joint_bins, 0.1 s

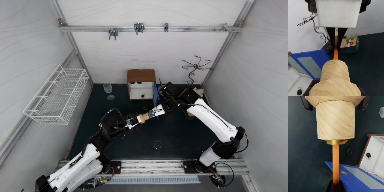R joints 45 93 107 -75 -8 -74, 247 -24 285, 24 43 -87, 81 41 43, 6. L joints -38 42 32 2 21 28, 202 73 277, 51 -85 -13, -81 -42 -41, 54. Camera -130 65 883, 64 -1 -77, -1 -100 1

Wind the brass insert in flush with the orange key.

128 128 128 128 128 128 0 125 127 124 135 122 164 34
